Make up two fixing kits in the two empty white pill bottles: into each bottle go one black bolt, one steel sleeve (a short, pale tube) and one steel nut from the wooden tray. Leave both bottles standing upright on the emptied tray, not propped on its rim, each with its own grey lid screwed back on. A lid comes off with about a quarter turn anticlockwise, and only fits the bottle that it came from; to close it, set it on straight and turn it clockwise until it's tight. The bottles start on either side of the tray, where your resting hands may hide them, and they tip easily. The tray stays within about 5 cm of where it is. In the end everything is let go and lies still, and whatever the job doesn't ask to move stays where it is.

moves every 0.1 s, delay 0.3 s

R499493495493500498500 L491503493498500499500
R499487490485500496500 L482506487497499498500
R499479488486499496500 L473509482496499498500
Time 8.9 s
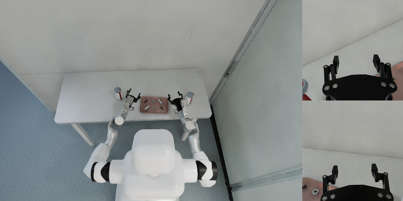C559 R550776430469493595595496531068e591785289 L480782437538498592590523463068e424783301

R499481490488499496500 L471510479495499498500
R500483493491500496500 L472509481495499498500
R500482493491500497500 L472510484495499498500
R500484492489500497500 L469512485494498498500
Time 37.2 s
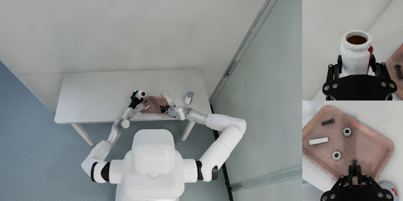C559 R527800418461575553581500558007e616718343 L489787437542496591567569471052e422780307

R462454512494490494493
R464456512495491494493
R465458511495491494493
R472474513497494497493
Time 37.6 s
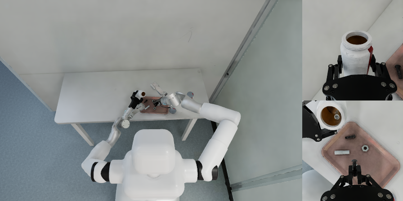C559 R515786420462583540573500569007e606710350 L489787437542496591567569471052e422780307

R481488515500498499493
R488498511
R492499505e486491502
R495501504e488490501
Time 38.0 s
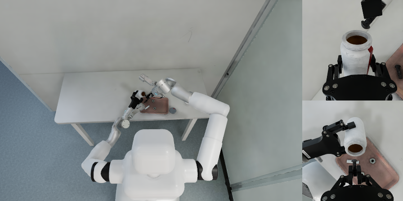C559 R502774424463588531565500576007e591702356 L489787437542496591567569471052e422780307

R496501507
R494501506
R494501505
R495503504
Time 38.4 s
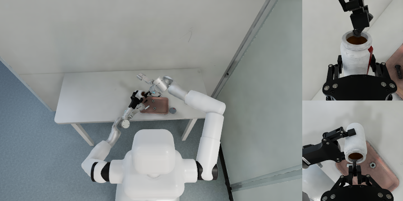C559 R499775426464588530565500576007e586701357 L489787437542496591567569471052e422780307

R495503504e488495501
R496503504e489494501
R499499504
R500498502
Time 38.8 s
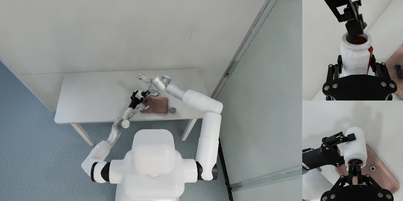C559 R496777428463588530565501576007e583701358 L489787437542496591567569471052e422780307

R499497501
R499497501
R499497501
R499497501
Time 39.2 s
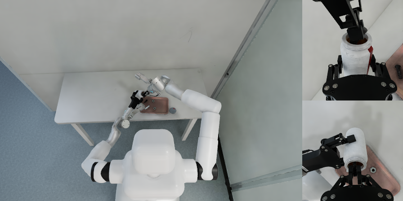C559 R496777429464588530565500576007e581700358 L489787437542496591567569471052e422780307

R499497501
R499498500
hold
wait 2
R500499500499499500514
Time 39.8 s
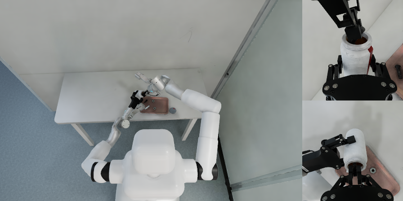C559 R496776429464588531565500576007e580699358 L489787437542496591567569471052e422780307

R500499500499499500514
R501500501500500499511
hold
R508495494501500500513
R516489489501500501513
R518504489502498504509e528495492
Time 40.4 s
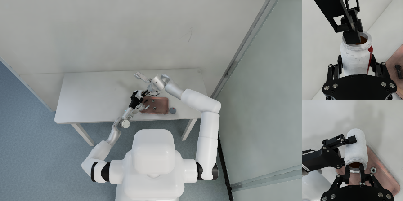C559 R496776429464588530564501577019e581699358 L489787437542496591567569471052e422780307

R516521491504497506500e530507493
R518530490503497504500
R515531489503497505500
R515533490503497506500
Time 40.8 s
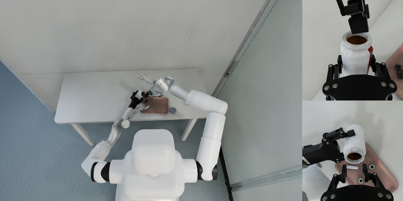C559 R501776426460586532563500578032e589698356 L489787437542496591567569471052e422780307

R515533490502497505500
R515532490502497505500
R514531490503497506500
R514530491502498505500e518523492
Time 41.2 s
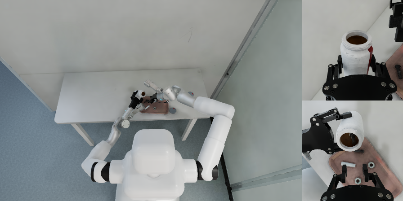C559 R507787424452580536559500580032e599704353 L489787437542496591567569471052e422780307

R509521492501498503500e512518495
R505515494500499503500
R504513496501499503500
R505515496
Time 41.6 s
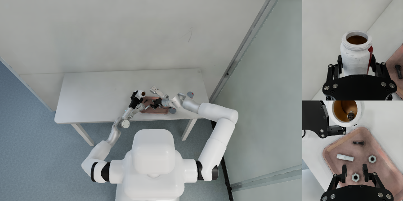C559 R513798421445575538556499583032e606711351 L489787437542496591567569471052e422780307

R505514496500499501500
R504510498
R505510498
R504509498500500501500
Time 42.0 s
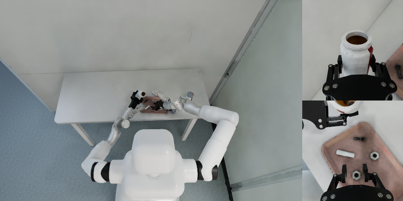C559 R514802420442572538555500584032e608715350 L489787437542496591567569471052e422780307

R504509498
R504510498500500501500
R502507498
R502504498
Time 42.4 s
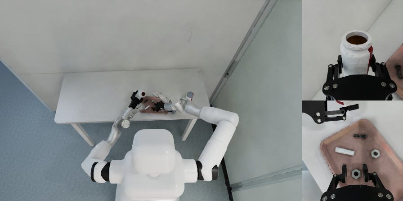C559 R515805419441571538554500584032e608717349 L489787437542496591567569471052e422780307

R502502499
R501502499
R501502499
hold
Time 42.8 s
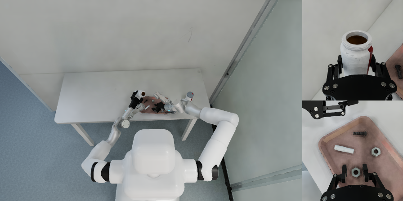C559 R516807419440571538554500584032e608718349 L489787437542496591567569471052e422780307

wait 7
R500504500
R500508500
R500511500
R500511499
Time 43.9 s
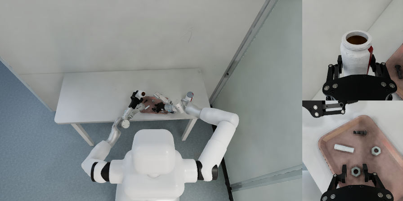C559 R516807419440571538554500584032e608718349 L489787437542496591567569471052e422780307

R500507499
R500503499
R499501500500499500468
R499501500500499500468
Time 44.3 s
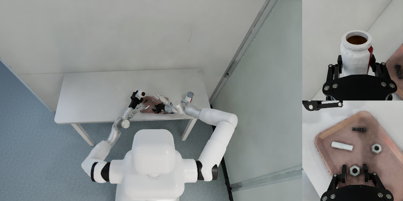C559 R517811419440571538554500584032e608720349 L489787437542496591567569471052e422780307

R499501500500500500480
R499501499500500500482
R499501499500500500482
R499501499500500500482
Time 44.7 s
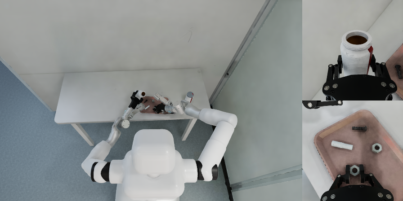C559 R517812419440571538554501584018e608720349 L489787437542496591567569471052e422780307

R499488500
R499475500
R492457504500501498490
R484448507499503497490
R476445510498503496490e491481505
R473448511498504495490e484484508
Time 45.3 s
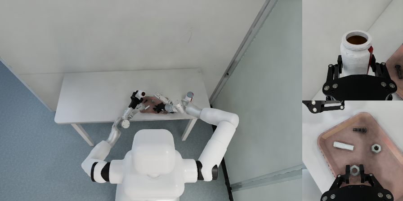C559 R517807418441572537555501584018e608717349 L489787437542496591567569471052e422780307

R470448513498505496490
R471448513497504495490
R474458514498504496490
R476467515500503497490
